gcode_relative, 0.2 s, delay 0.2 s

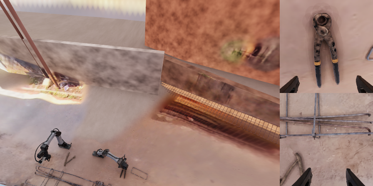R 299 -308 228, 40 0 -92, 1 -100 0, 55. L 111 781 72, 2 12 -99, 6 99 12, 92. Camera 646 1150 2292, -68 -16 -71, -22 98 0

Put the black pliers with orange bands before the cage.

T2 G91 G1 X0.0 Y0.8 Z-5.5 A-0.1 B0.3 C0.8 S93.2
